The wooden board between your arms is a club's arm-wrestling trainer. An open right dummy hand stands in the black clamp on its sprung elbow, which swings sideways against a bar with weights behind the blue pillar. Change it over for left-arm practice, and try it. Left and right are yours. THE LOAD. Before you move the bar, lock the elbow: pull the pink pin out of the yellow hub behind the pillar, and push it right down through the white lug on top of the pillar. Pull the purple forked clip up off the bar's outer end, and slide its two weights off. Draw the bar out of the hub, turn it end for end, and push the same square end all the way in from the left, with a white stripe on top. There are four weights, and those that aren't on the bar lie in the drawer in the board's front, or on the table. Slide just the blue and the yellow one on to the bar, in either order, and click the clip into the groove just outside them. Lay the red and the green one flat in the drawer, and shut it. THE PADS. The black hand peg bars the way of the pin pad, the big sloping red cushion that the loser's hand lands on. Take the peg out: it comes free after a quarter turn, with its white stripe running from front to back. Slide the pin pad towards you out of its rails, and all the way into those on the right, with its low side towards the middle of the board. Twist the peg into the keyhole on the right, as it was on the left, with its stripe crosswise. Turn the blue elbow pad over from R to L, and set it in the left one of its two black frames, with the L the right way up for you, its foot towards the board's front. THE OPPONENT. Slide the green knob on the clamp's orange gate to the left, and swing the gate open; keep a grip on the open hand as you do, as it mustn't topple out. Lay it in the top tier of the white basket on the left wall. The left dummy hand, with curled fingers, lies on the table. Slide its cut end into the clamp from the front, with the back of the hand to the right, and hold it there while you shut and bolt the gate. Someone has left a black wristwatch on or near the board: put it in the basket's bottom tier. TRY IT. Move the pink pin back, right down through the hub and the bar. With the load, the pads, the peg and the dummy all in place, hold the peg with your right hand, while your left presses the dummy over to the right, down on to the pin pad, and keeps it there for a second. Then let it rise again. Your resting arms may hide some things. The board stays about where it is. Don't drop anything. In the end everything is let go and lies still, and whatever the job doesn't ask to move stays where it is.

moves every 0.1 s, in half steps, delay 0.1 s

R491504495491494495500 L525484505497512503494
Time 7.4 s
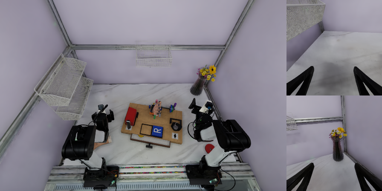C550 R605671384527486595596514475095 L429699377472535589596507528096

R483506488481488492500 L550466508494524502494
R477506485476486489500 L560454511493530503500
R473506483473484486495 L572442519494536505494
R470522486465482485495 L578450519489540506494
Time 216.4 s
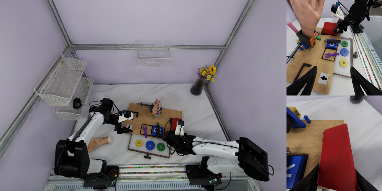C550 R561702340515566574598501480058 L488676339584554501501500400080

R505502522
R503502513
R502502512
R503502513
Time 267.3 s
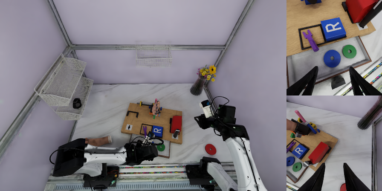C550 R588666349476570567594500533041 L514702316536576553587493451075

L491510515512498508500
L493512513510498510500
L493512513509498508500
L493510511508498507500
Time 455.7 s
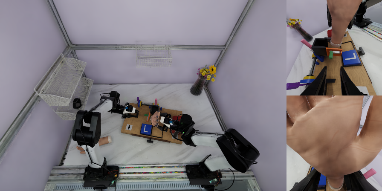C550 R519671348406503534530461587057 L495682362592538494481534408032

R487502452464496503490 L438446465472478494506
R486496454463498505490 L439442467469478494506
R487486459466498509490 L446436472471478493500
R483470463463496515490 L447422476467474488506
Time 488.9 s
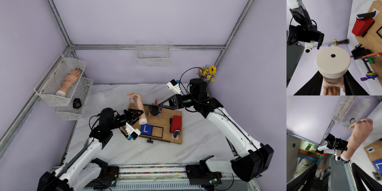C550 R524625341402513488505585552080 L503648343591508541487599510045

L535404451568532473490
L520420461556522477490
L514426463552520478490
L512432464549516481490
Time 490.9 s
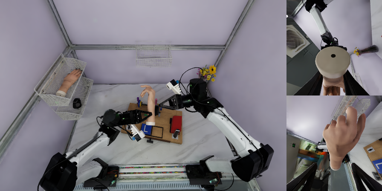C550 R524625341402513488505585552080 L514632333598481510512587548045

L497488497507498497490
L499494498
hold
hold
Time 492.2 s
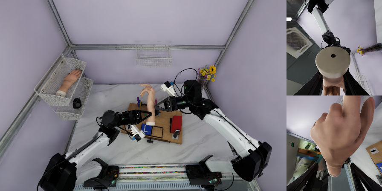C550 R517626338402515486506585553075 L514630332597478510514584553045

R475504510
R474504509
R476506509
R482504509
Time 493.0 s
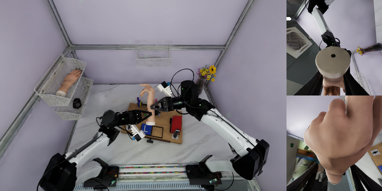C550 R513626338402515488506585553075 L514630332597478510513584552045

R491502508
R492502506
R497500505
hold
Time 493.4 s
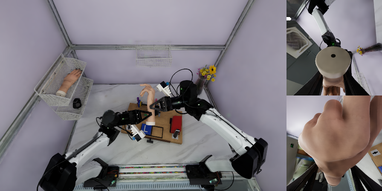C550 R512627339402515488507585552075 L514630332597478510513584552045

hold
hold
R500498500500500500460
R500498500500500500460
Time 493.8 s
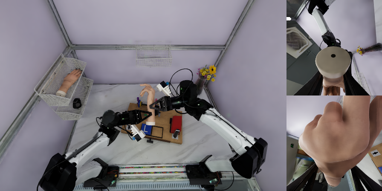C550 R512627339402515488507585552068 L514630332597478510513584552045

R502498499500500500460
R502498499500500500460
R502498499500500500460
hold
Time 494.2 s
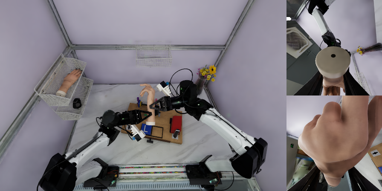C550 R512627340402515488507585552062 L514630332597478510513584553045

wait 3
L500502500500502500521
L500502500500502500521
L502502499500502500520
R499492498 L504512502493502503500
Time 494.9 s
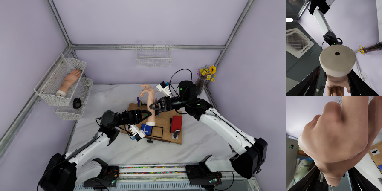C550 R512628339402516488508586551062 L514629332597476509515582555065

R499492498505498503490 L504512502493502503500
R499492498505498503490 L503512503493500503500
R499492498505498503490 L503512503493500503500
R499492498 L503512503494500502500
R499492498 L503512503494500502500
R499492498 L473518501494500502500
R499492498 L443524500494500502500
R499492498 L441526494495502504500
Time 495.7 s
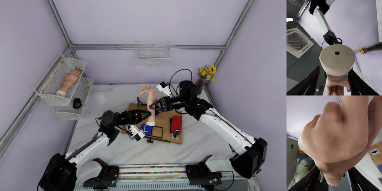C550 R512628340402516488508586551062 L513629332597477509515583554066

R499494498 L450532505487506506500
R500496497 L461540522478510508500
L470542524478510508500
R506514501516502497490 L485550535466510509495
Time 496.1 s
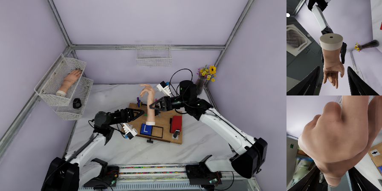C550 R512627340402515488507585552062 L503633337597479514511586550066

R509530505529508494490 L496548542462510510495
R509532505526508494490 L497538538468508508500
R513542507533514494490 L498540545462506510500
R518540506542516494490 L499546547458506511500
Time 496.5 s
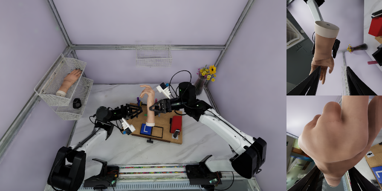C550 R512632341402518491509579560062 L502639344598486515508593535062

R522542505552518494490 L499554555450506515493
R522538511557518495490 L498564561443506515493
R520536515560518495490 L497568554440506515493
R519536518560520495490 L498570548440504515500
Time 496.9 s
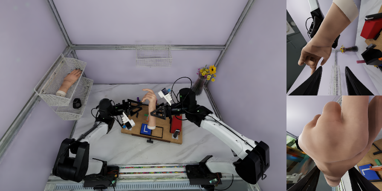C550 R514640341403523499515568572062 L501644353598493516504598517055

R519538518560520495490 L497572541441504517495
R519534518562520496490 L497572538441506517500
R519530520563520495490 L496574534441506517495
R519526523564520497490 L496576527439506516500
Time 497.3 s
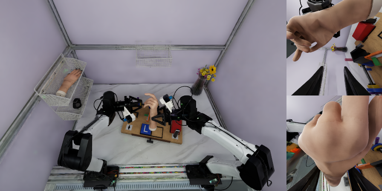C550 R517650341404526511523547585062 L501652362598505517497599490049

R519524523564520497490 L497576518439506516495
R519524523566522498490 L497574513439506514500
R519522526564522500490 L495574507439506514495
R519518526564522500490 L493574503439506514500
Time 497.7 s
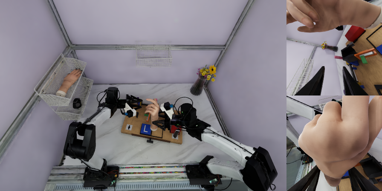C550 R519659342406527523529522593062 L501661369598517514489593464043

R520510528564522500490 L494570499439506514495
R520506528564522502490 L493568495439504514500
R517498527559520503490 L493568488439504514495
R516496526555518504490 L495568484439504514500
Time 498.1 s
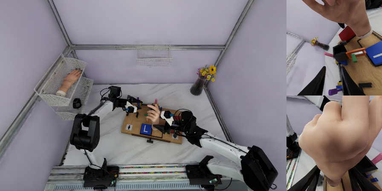C550 R522669344409523536535493593062 L501671372596528506481576438037

R513498528549518504490 L492566478440504512495
R510506528547518503490 L493562472443502513500
R502506534538516505490 L495556465446502510495
R496500537528514506490 L495546465454502509500
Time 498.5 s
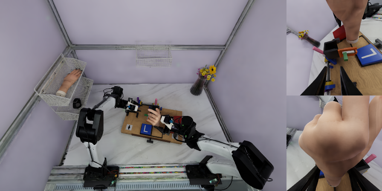C550 R523675346411517543538473588062 L501680371593536497476557421031

R493488536522512508490 L498538466459502507500
R497478528519510510490 L499526473470502504500
R496474527514510511490 L501516479477502500500
R496478524510508510490 L501510486484502500500
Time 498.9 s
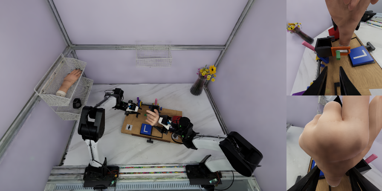C550 R522678349412514546539466586062 L500684369592539492474543413029

R495480525508508509490 L501508489487502497500
R493482526506508508490 L501508489489502496500
R491480528508508509490 L501508489489502496500
R490478529508508509490 L502506490492502496500
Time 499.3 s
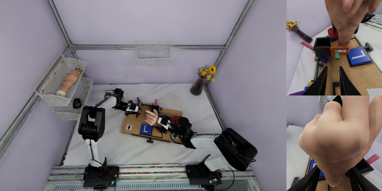C550 R521680350412514546539465585062 L500685368591540491474541412029

R495474525508508509490 L502500493495502497500
R496470521506508511490 L502494496
R500468518506508511490 L503494497
R500470518505508509490 L502494499
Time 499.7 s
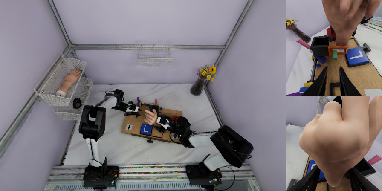C550 R520681351412513546539465585062 L500686367591540489474537411029

R501472517505508509490 L503496500
R501474517503508507490
R501478514503508507490
R500486510501506504490
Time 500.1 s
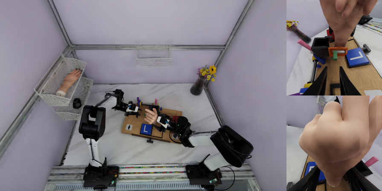C550 R520679352412511547541464584062 L500685367592538489474537411029

R501492504
hold
hold
hold
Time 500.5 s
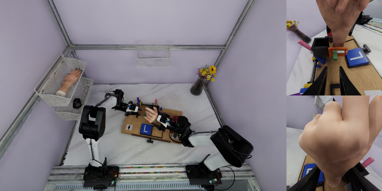C550 R520677354414509550544464582062 L500685367592538489474537411029

hold
R501500504
R501500507
R502502512500496500490
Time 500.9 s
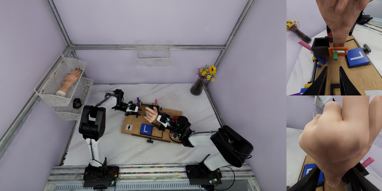C550 R520677354414509550544464582062 L500685367592538489474538411029

R503506513
R502510509
R502510506
R502504509
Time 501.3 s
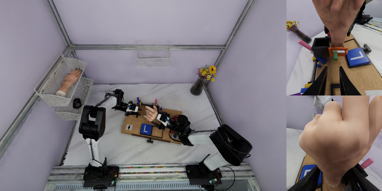C550 R519677355413508549544464583062 L500685367592538489474538411029

R503500513
R505500519
R506504521
R505510519496498495490
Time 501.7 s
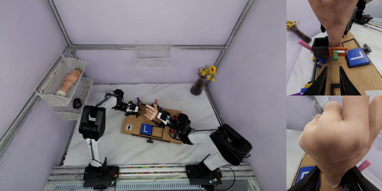C550 R520674357413506549544463582062 L500685367592538489474538411029

R505514519493498495490
R504516517492498493490
R505514522495498494490
R506512526495498494490
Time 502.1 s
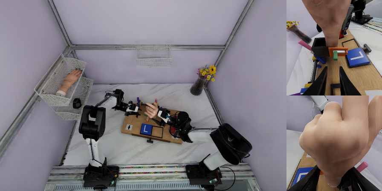C550 R520673359412506548543464583062 L500685367592538489474538411029

R508510532496500495490
R509508534496500495490
R508506529
R506508521498500494490
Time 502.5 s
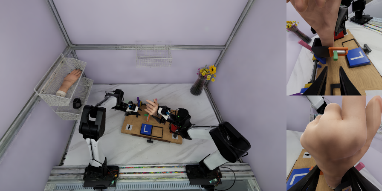C550 R521672364413506549544464582061 L500685367592538489474538411029

R505514516495498494490
R506520513495496494490
R505518516495498494490
R505518519498498494490
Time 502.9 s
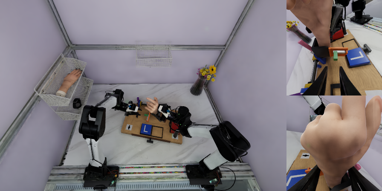C550 R521671366413506548543464583061 L500685367592538489474538411029

R505518522498500494490
R505518519498500494490
R504516515498500494490
R505516509
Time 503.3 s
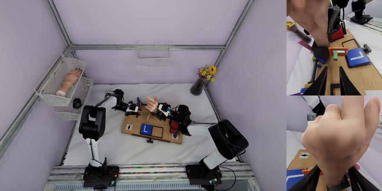C550 R521671369412507548543465583061 L500685367592538489474538411029

R505516506
R505516506
R505518506
R504516505
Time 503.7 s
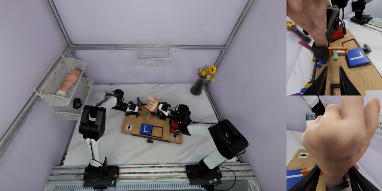C550 R521671369412507548543464583061 L500685367592538489474538411029

R504514502
R503508500
R502506499
R502506499
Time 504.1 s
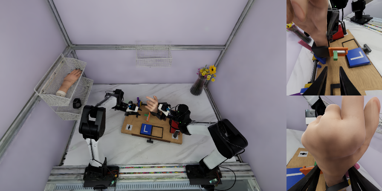C550 R522672370412508548542464583061 L500685367592538489474538411029

R502506499
R502506499
R502504499
R502504499
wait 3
L515506496499498498500
L529512492
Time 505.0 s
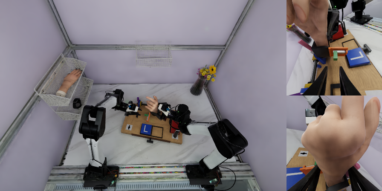C550 R522673370413509548542464583061 L500685367592538489474538411029

L530514489
L529506492503496497500
L523496500506494498500
L520492502507494497500
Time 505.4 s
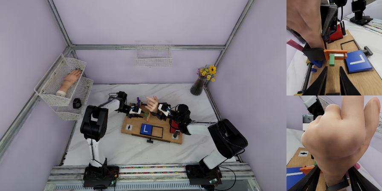C550 R522673370413509548542464583061 L505689365592538487474534410029

L519486505510496497500
L512482506512496498500
L511484504510496500500
L511486504510496500500
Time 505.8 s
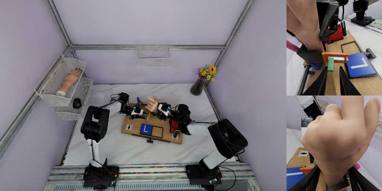C550 R522673370413509548542464583061 L508691364592537488475533409029

L514488501510498500500
L511488501510498500500
L504486502508498501500
L500486503508498501500
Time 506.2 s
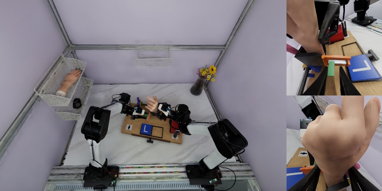C550 R522673370413509548542464583061 L510692364592536489476534409029

L497486503508498501500
L497486503508498501500
L497486503508498501500
L498486501507498499500
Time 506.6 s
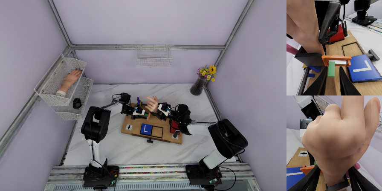C550 R522673370413509548542464583061 L510691364592537489476534409029

L498490501
hold
hold
hold
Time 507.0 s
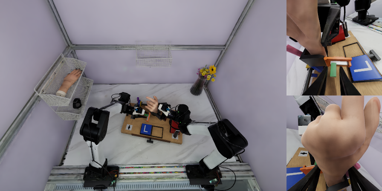C550 R522673369413509548542464583061 L510689364593537491476537410029

hold
L500502500500500500472
L500502500500500500472
L500502500500500500489
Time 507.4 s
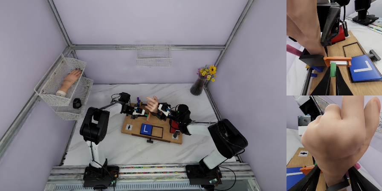C550 R522673369413509548542464583061 L510690364592537491476537410012

L500502500500500500489
L500500500500500500489
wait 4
L502502499498488494490
L503502497497474490490
L506502498496464485490
L509496511497456484490
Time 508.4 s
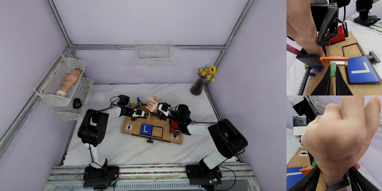C550 R522673369412509547541464584061 L510691361594534496483537409012

L512490521496452483490
L512488524496450483490
L510488525495448481490
L509488526495448481490
